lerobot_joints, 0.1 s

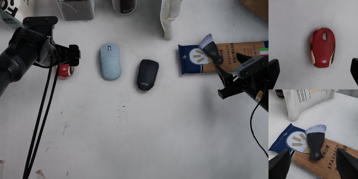R joints -15 106 -33 -58 -47 20, 385 -254 93, 74 46 -49, 54 -84 3, 61. L joints -17 107 -69 7 43 -23, 388 217 90, 25 2 -97, 6 -100 0, 100. Camera 20 -10 987, 31 1 -95, 3 -100 0
{"right_j1.pos": -14.5, "right_j2.pos": 106.1, "right_j3.pos": -32.6, "right_j4.pos": -58.1, "right_j5.pos": -47.2, "right_j6.pos": 19.5, "right_grip.pos": 61, "left_j1.pos": -17.1, "left_j2.pos": 107.1, "left_j3.pos": -69.2, "left_j4.pos": 6.6, "left_j5.pos": 43.3, "left_j6.pos": -22.5, "left_grip.pos": 100}

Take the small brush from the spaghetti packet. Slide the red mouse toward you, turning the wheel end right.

{"right_j1.pos": -15.6, "right_j2.pos": 109.8, "right_j3.pos": -35.6, "right_j4.pos": -61.9, "right_j5.pos": -50.8, "right_j6.pos": 21.5, "right_grip.pos": 60, "left_j1.pos": -18.2, "left_j2.pos": 110.7, "left_j3.pos": -72.7, "left_j4.pos": 7.1, "left_j5.pos": 45.0, "left_j6.pos": -24.3, "left_grip.pos": 100}
